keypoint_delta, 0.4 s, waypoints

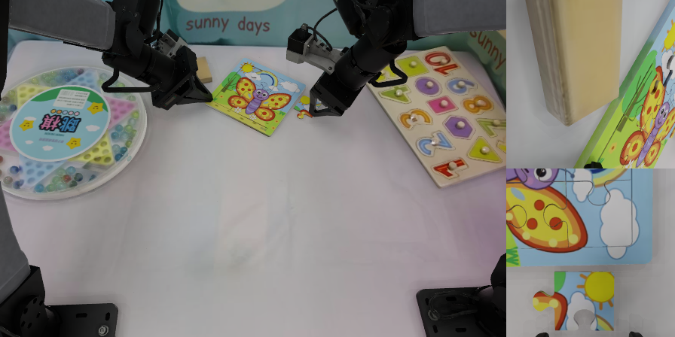R 142 505 444, -30 93 20, 55 0 84, 50. L -74 516 461, 66 73 17, 71 -68 17, 0. Camera 533, 3 86 51, 100 -3 0

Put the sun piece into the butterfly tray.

R499500499495499496499500504 L499502498496504500495503499
